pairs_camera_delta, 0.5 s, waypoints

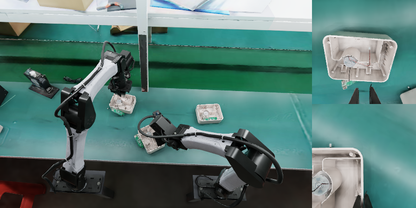R 21 144 890, -23 6 97, 89 -38 24, 3. L -170 -45 921, -3 52 86, 98 17 -7, 12. Camera 884, 1 -51 -86

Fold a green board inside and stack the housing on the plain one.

R: position x=+18 y=-19 z=-4 rotation rx=+0.1 ry=+1.2 rz=+2.6 grip=-3 | L: position x=+22 y=+34 z=-10 rotation rx=+1.1 ry=+7.6 rz=-6.1 grip=+17
